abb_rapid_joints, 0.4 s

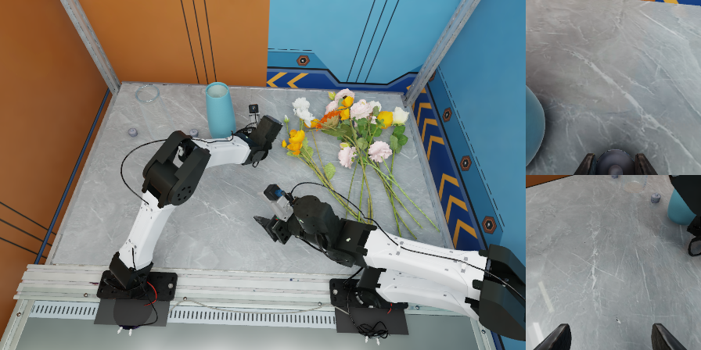R joints 62 57 25 2 6 3, 170 -24 139, 50 72 -49, 82 -57 1, 59. L joints -40 133 92 -6 -36 -33, 501 21 31, 80 11 -59, 15 -99 1, 29. Camera -139 -12 837, 51 0 -86, 3 -100 2
T_ROB_R: MoveAbsJ [61.5,56.8,25.4,2.4,5.8,2.8], vmax, fine, tool0;
T_ROB_R: g_MoveTo 59.2;
T_ROB_L: MoveAbsJ [-39.6,133.5,92.0,-5.7,-36.5,-33.5], vmax, fine, tool0;
T_ROB_L: g_MoveTo 28.9;

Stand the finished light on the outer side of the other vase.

T_ROB_R: g_MoveTo 59.6;
T_ROB_L: MoveAbsJ [-38.9,135.7,93.2,-3.1,-37.0,-33.2], vmax, fine, tool0;
T_ROB_L: g_MoveTo 15.7;
